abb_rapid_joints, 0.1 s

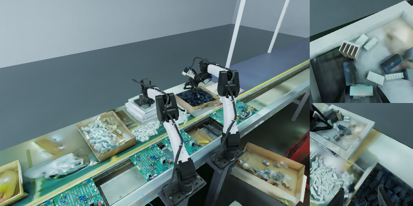R joints -28 122 111 -53 -41 -53, 495 -291 188, 61 44 -66, 58 -81 0, 47. L joints -15 142 126 -33 6 7, 611 -23 90, 60 -26 -76, -41 -91 0, 44. Camera -310 550 824, 67 -48 -56, -58 -82 0
T_ROB_R: MoveAbsJ [-27.6,121.5,111.4,-53.2,-41.4,-52.7], vmax, fine, tool0;
T_ROB_R: g_MoveTo 47.3;
T_ROB_L: MoveAbsJ [-14.8,142.4,125.6,-33.3,6.3,6.7], vmax, fine, tool0;
T_ROB_L: g_MoveTo 43.6;

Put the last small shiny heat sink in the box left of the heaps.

T_ROB_R: g_MoveTo 47.0;
T_ROB_L: MoveAbsJ [-14.7,142.4,126.0,-33.8,6.4,6.8], vmax, fine, tool0;
T_ROB_L: g_MoveTo 43.8;
